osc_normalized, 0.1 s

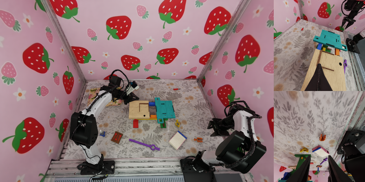R 164 -402 135, 0 24 -97, -100 2 0, 46. L 365 61 228, 8 -86 -50, -96 -21 20, 0. Camera -107 71 893, 63 -1 -78, -2 -100 0

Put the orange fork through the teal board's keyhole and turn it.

[-0.020, -0.007, -0.028, 0.020, 0.002, -0.037, 0.04, 0.000, 0.000, 0.000, 0.000, 0.000, 0.000, 1.00]
